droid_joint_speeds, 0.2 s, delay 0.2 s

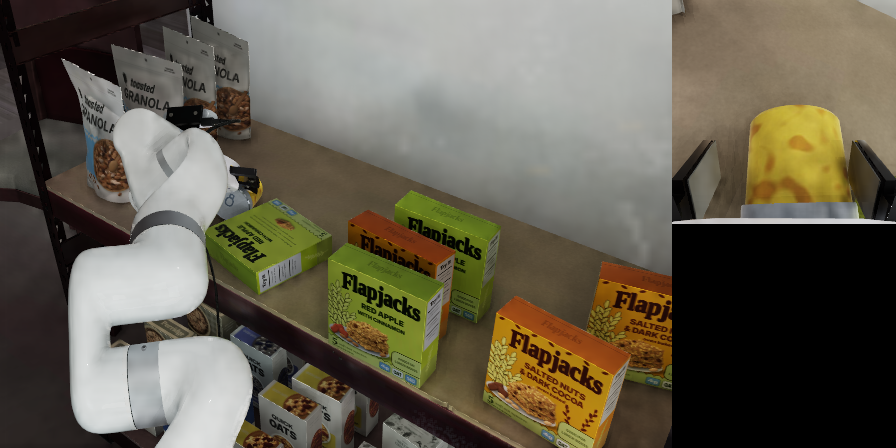R joints 48 38 -123 -35 52 36, 591 513 47, 71 11 -69, 34 -92 20, 88. Camera -213 -326 744, 66 50 -56, 60 -80 0

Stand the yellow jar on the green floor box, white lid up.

[-0.01, -0.02, 0.07, -0.02, -0.04, 0.03, 0.00]
